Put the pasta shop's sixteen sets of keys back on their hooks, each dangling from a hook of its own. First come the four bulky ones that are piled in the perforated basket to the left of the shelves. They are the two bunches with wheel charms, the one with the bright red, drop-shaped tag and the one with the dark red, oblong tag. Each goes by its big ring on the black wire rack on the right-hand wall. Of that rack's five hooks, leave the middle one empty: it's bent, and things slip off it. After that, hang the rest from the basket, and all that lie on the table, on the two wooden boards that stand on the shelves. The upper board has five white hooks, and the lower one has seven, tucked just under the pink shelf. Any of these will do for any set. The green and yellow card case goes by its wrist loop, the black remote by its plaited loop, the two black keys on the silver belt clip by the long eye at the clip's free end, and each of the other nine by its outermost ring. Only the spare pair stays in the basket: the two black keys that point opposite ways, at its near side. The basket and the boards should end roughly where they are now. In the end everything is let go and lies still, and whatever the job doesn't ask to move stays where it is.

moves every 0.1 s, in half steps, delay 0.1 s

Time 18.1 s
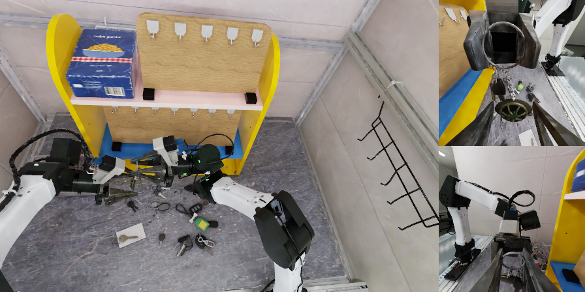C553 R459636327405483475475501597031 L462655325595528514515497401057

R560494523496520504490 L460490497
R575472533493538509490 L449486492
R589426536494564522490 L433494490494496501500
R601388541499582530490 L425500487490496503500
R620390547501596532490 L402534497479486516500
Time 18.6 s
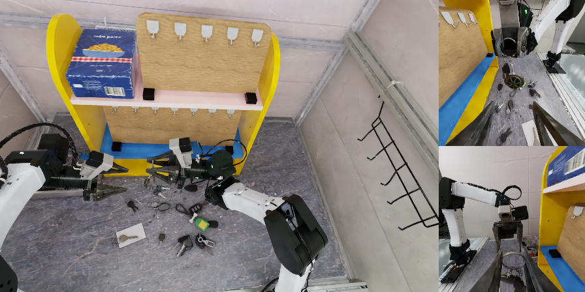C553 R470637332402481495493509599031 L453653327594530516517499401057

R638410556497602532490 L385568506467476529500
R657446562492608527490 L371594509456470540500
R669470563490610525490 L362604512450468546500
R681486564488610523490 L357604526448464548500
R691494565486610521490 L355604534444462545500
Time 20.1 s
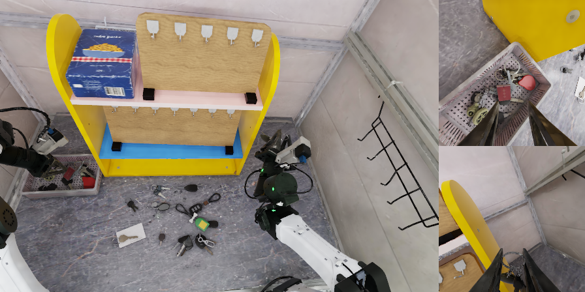C553 R569624361544479587584543468031 L388692354545585528579477443043

R669504519481600516490 L476514496491488507500
R664508506481600516490 L478512496494490505500
R653512491483596517490 L480512496494492505500
R642518480483592517490 L480512496495492506500
R621522474481576514490 L484510497495494506500
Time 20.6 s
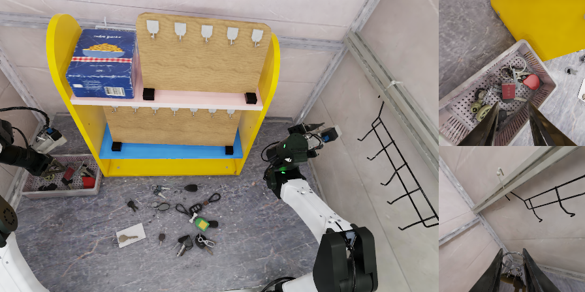C553 R598624366587490549547548426031 L387692354543586527581477446043

R603522473483564513490 L488510497
R584520477485544509490 L496508498
R573520486488528505490 L500506498
R561520495488514503490 L502504498
R552516503490504501490
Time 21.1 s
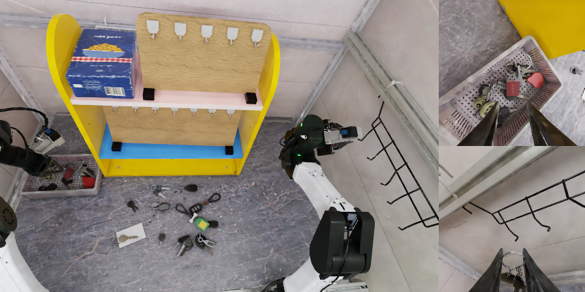C553 R618627362599498514513545412031 L385693354540588527583478448043

R532512507492500499490
R515508511492496499490 L502502498
R505506514494494499490
R503504512494492499490
R503502512494494499490
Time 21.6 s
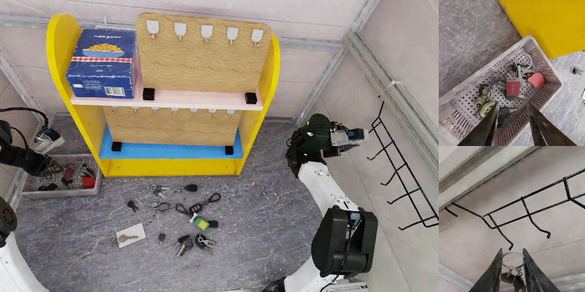C553 R622628361599499512511545411031 L385693354540588527583478448043

R503500510494494499490
R503500508494496499490
R503500506
hold
hold
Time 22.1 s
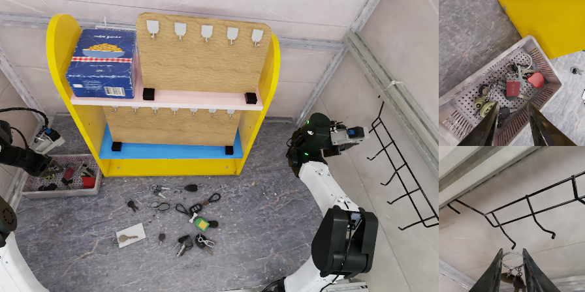C553 R622628363599499514513542410031 L385693354540588527583478448043

hold
hold
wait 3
R512502501 L516522501
R526504504 L528542506500504500500
R534506505 L531550515502504502500
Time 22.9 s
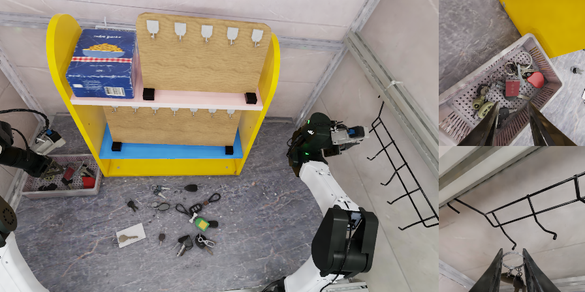C553 R623628363599499514513542410031 L385696352541588525582476448043

R532506507 L527540530507502507500
R525506508 L521528536509500509500
R523504510 L511524531509498507500
R521506510 L497512532509496509500
R521508510 L491508531509496507500
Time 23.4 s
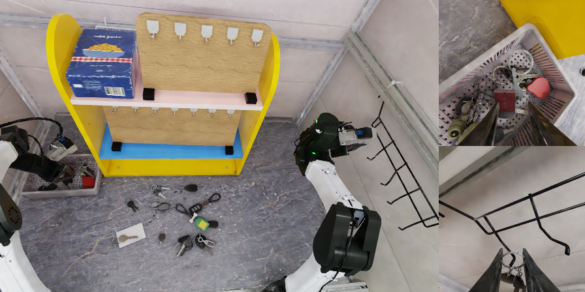C553 R630629364599499513512542410031 L390704354541588526581478446043

R515512509 L494506524505498506500
R511516507 L498504520504498504500
R506512505 L499504516
R504508502 L499502516
R502506500 L499502516
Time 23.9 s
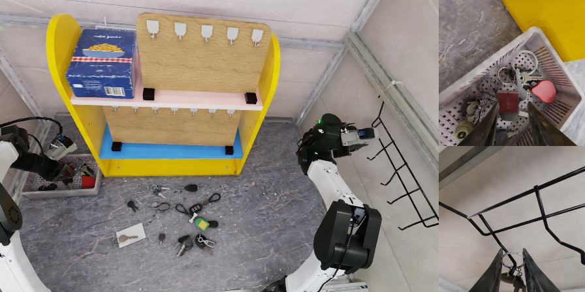C553 R632631365599500514513541410031 L390704356540588527582479446043

R502506500 L499502516
R502506498 L499502514
R502506498 L499500510
R502506498 L497492508
R500506498 L495490506
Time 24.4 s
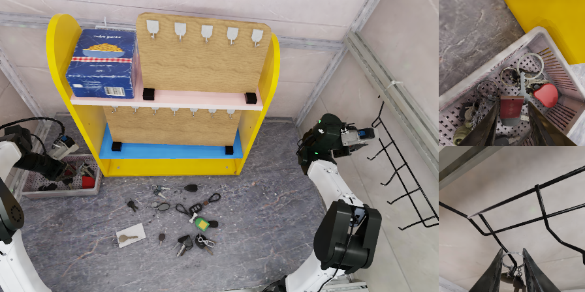C553 R633631365599499514513542410031 L390706357539588527582480447043

R500506498 L498490504
R500506498 L498490504
R500506498 L498492502
R500506498 L498492500
R500506498 L500494500
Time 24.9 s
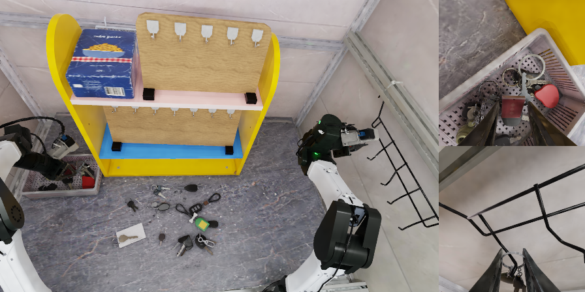C553 R633631365599499515514543411031 L390705357539588528583481447043

R500504498 L500494500
R500504498 L500494500
R500504498 L500494500
R500504498 L500496500
R500504498 L500494500
R500504500 L500496500
R500504500 L500496500
L500496500
L500496500
L500496500
L500496500502500500493
L500496500502500500493
L500496500502500500486
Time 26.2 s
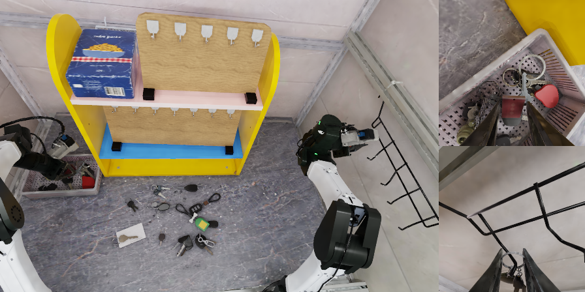C553 R633631365599499515514543411031 L390705357538588528583481447036

L500496498500500500486
L500498498500500500486
R500492498 L502500498500500500486
R498490500508500499490 L502500498500500500493
R498490500508500499490 L500500498500500500493
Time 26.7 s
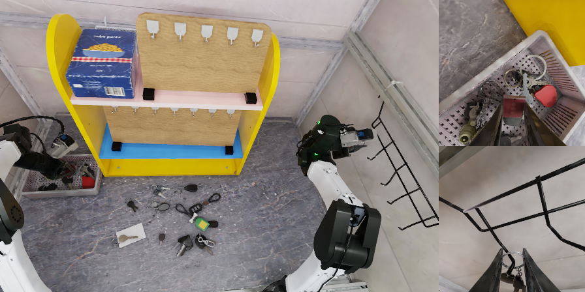C553 R633633365599500515514539409031 L390705358538588528583481447030

R500490500508500499490 L500500498500500500493
R500490500508500499490
R498490498506500499490
R498492498
R498492498
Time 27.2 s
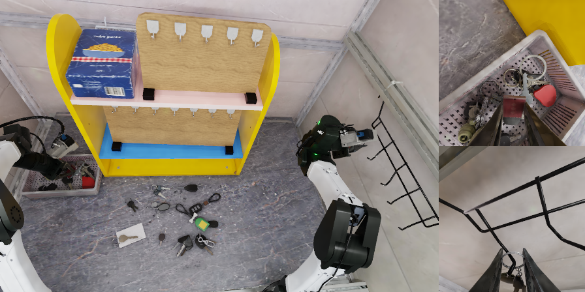C553 R633633365599500515514541410031 L390705357538588528583481447030

R498492498
R498492498
R500492498
R498494498
R500496498
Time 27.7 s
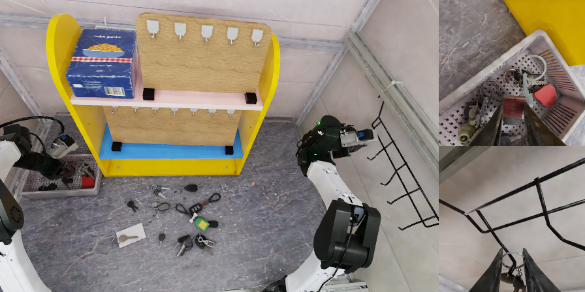C553 R633632365599499515514542410031 L390705357538588528583481447030

R500496498
R500496498
hold
R500496498
R500496498
R500496498
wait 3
R500496498502500500515
R500496498502500500515
R500498500500500500511
hold
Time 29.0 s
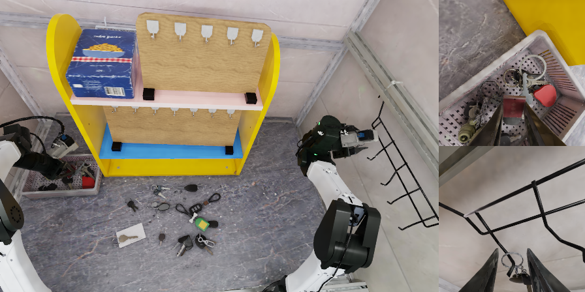C553 R633632365599499514513543411044 L390705357538588528583481447030

hold
R500500504
R476500500 L497456506510500505490
R452500496 L493412511519500510490
R418498495498488500500 L491390511525500512490
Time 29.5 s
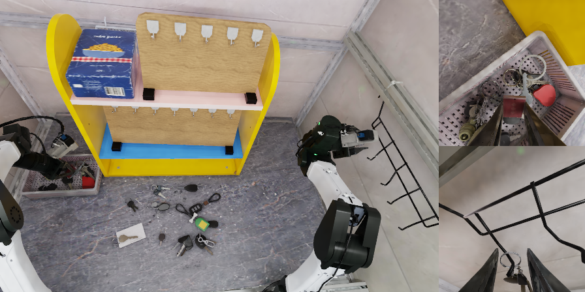C553 R632631364599499513513544411044 L390701358537588531583484446029

R388500496496476498500 L493390509525500512490
R373498503497452494500 L499396488523502508490
R373494511497432490500 L503402468524504502490
R369492511499416486500 L517430423521508488490
R358492516501404484500 L528452390520512474490
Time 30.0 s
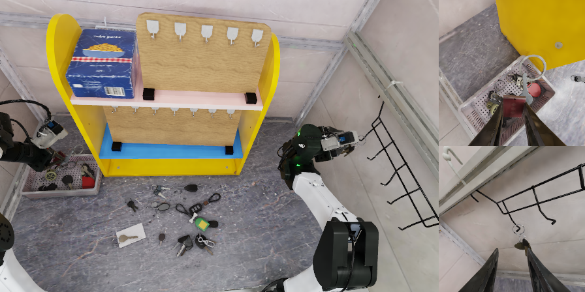C553 R611630363593497537535543417044 L389680355531584544583498445029

R344500513502398482500 L568468406526516458490
R333508510502396480500 L609470443535520449490
R323514503502394478500 L647466497537524443490
R317518498504394478500 L664456532537526443490
R312516494508394479500 L664440550535528443490
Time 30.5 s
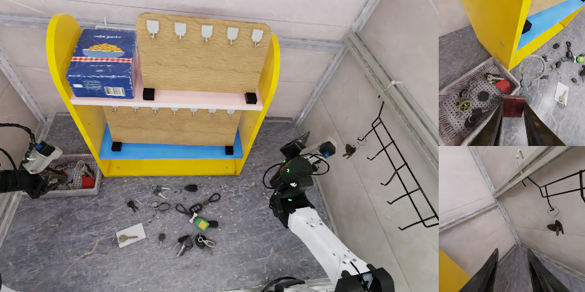C553 R580629359549488586582539458044 L408674338555566551576486437029

R306514487510394479500 L663432546529528442490
R301512479512394477500 L658426532523528444490
R298508470514394477500 L657424520517532443490
R299504460516394477508 L657424500513538445490
R300502450518394479508 L656424485507542446490
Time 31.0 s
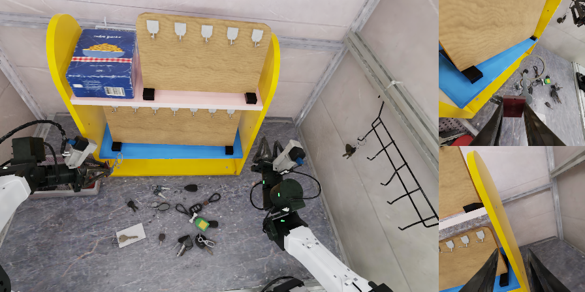C553 R550632356494483598594531511046 L437666342578543546559475423029

R304504445518392479508 L645428466502544450490
R304514441518392477500 L639430454500546454490
R313516436520392478507 L613438450497544460490
R318504424524392480505 L593444450497542466490
R339498412527394484507 L566456462498534474490
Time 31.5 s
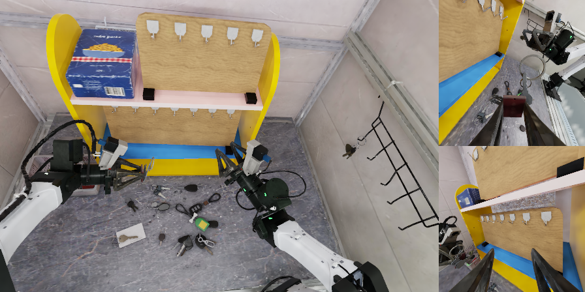C553 R516635349435482574571520567059 L465656335595521523529462412029

R354502401529396486500 L547466468498526480490
R384512404525408486505 L528478480499518486490
R408518408523418488500 L515484487501512490490
R436516422519436492500 L508488495503508492490
R453516438517450493500 L506492495503508494490
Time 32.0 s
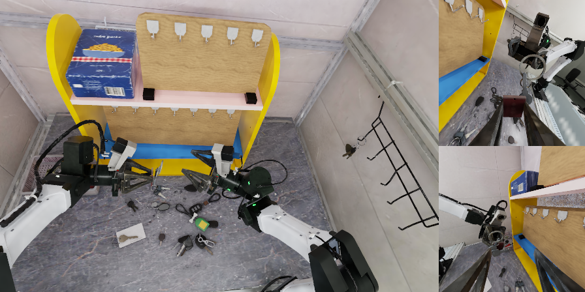C553 R493637335405483526525508596066 L472652331598513513517459410029

R469514459512468495500 L506494497503508494490
R480512474508480497500 L506494497503508494490
R485510485506488499500 L506496499502506496490
R487512491504492500500 L504500500
R488512495502494500500 L502504502
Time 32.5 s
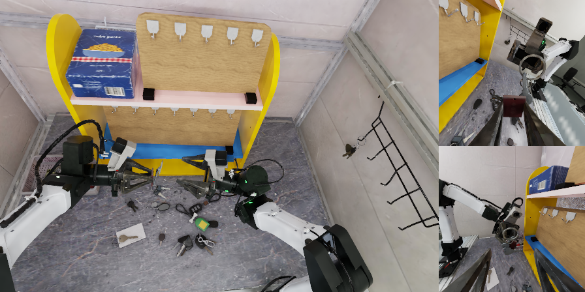C553 R490637329402484510510502599066 L472650330599511510514460409029

R488514497 L502504504
R490512497 L501504506
R494504499 L499504506
L500502504
hold
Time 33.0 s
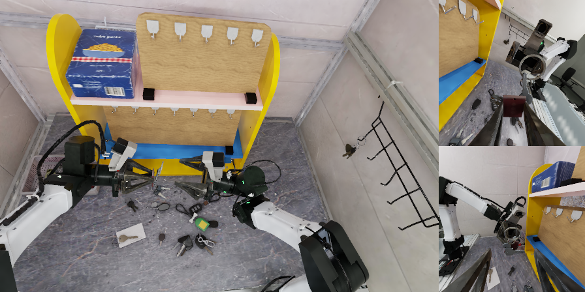C553 R488639329402484508508502600066 L472651330599510509512459410029

L500496502
L500496502
L500496502
hold
hold
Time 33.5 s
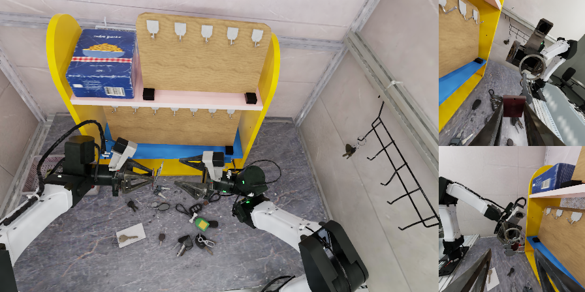C553 R488638329402484508508501600066 L472651330599510509512460409029

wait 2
R484500503
R469498505500498498500
R457498508
R455500514500500498500
R463504515
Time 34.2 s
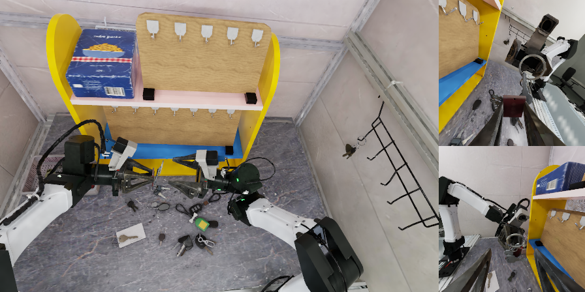C553 R482637328402483503503499600066 L472651330599510509512460409029

R469504515496504498500
R475504514496506498500
R475500514496508498500
R477502514496508498500
R479504514496508498500
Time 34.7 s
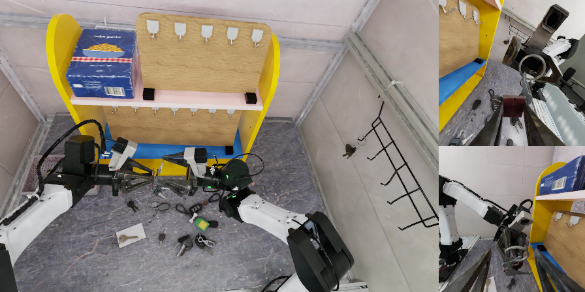C553 R476636328401483502503499600066 L472651330599510509512459409029

R487506515496508498500
R493508513494506497500
R497506512496506498500
R499504512496506498500
R499504512496506500500
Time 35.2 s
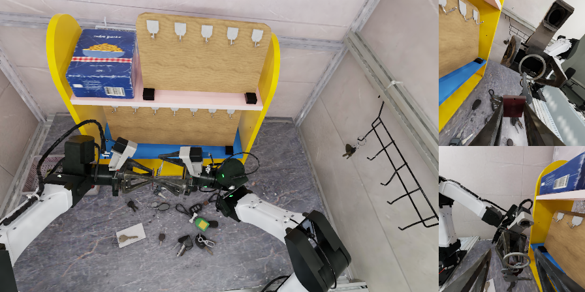C553 R475637329401484503503499600066 L472651330599510509512459409029

R499504510496506500500
R499504508
R499504506
hold
hold
